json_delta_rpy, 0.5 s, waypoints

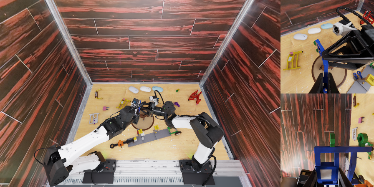R 316 43 218, 24 97 2, -1 2 -100, 36. L 276 73 240, 75 -40 -52, -48 -88 -2, 7. Camera -114 51 911, 62 0 -78, 0 -100 0

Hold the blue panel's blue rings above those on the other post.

{"right": {"position": {"x": 8.7, "y": -25.5, "z": -18.8}, "rotation": {"roll": -6.5, "pitch": 7.2, "yaw": -4.6}, "grip": 0.45}, "left": {"position": {"x": -0.2, "y": -0.1, "z": -0.1}, "rotation": {"roll": -0.2, "pitch": 0.2, "yaw": -0.1}, "grip": 0.00}}
